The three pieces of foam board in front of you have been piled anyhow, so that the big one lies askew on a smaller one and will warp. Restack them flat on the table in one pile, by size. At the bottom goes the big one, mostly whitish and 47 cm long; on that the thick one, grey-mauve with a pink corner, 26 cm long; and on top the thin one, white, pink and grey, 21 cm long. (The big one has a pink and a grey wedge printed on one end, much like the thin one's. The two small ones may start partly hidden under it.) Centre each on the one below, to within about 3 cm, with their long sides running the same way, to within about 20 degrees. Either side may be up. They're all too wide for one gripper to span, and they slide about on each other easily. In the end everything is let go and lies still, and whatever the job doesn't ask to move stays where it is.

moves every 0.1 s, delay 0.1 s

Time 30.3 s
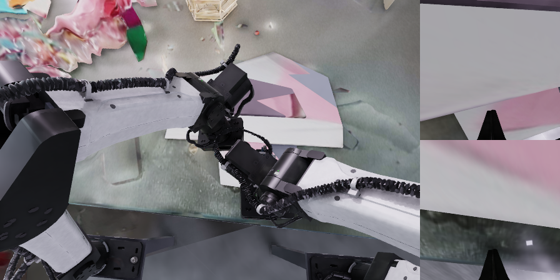C568 R516636262495599490600505495000 L502638303530595497595470490000

R514501507510504493500
R514501510510504493500
R515501512510505494500
R515501514509505494500
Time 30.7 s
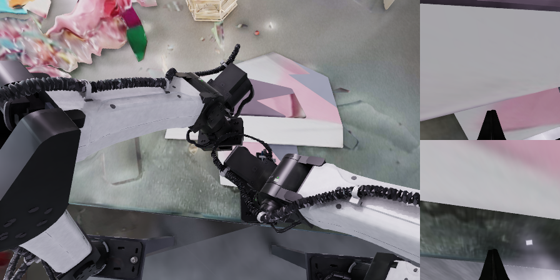C568 R516636261495599490600505495000 L502638303530595497595470490000

R515501514509504494500
R514501514509504493500
R515501514509504493500
R515501514509504493500
R514501514509504493500
R515499514509504493500
R514497514509504493500
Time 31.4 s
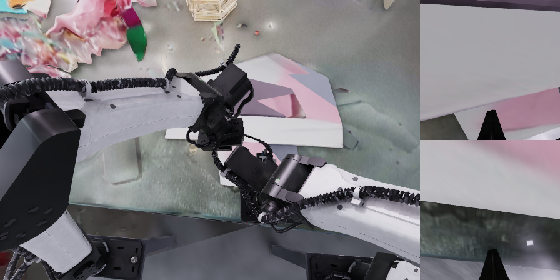C568 R516636261494599490600505495000 L502638303530595497595470490000

R514493515508503494500
R515489517509503494500
R517487525509502494500
R516484535509502495500
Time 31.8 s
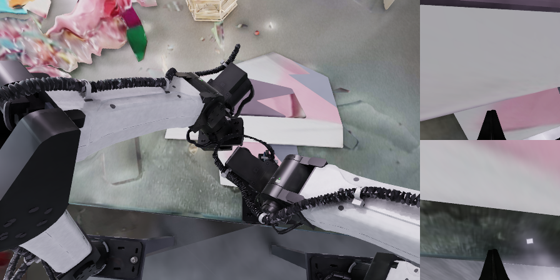C568 R517636260496599489600503493000 L502638303530595497595470490000

R516486546510501495500
R513486550511500496500
R512490548511498496500
R513495537509497494500
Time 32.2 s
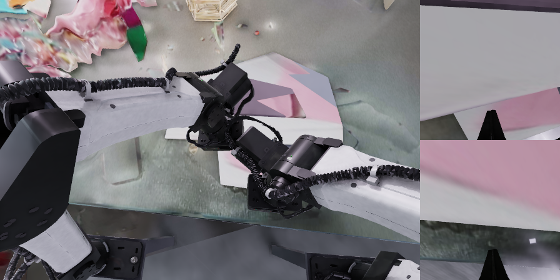C568 R520634267494599490599505490000 L502638303530595497595470490000

R513497533509497493500
R512497532509498494500
R511497534509499494500
R511497535509499494500
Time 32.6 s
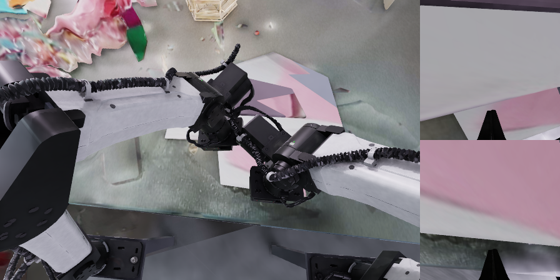C568 R522634271495599489599504491000 L502638303530595497595470490000

R509496532509499494500
R509497530510499494500
R509499529510499494500
R509500530510499494500
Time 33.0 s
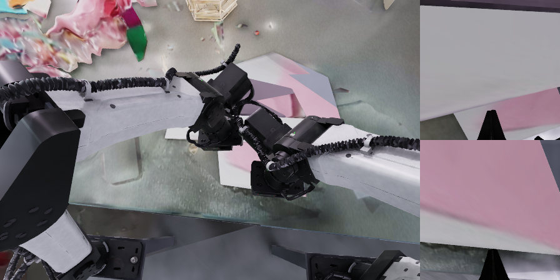C568 R523635273495599489600504491000 L502638303530595497595470490000

R509500530510500494500
R507499531511500495500
R507498530511500495500
R506498529511500495500
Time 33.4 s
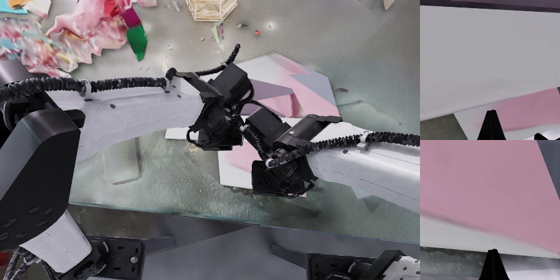C568 R523636274496599488600503492000 L502638303530595497595470490000

R506498529511500495500
R506498529511500495500
R506498529511500495500
R506498526511500495500
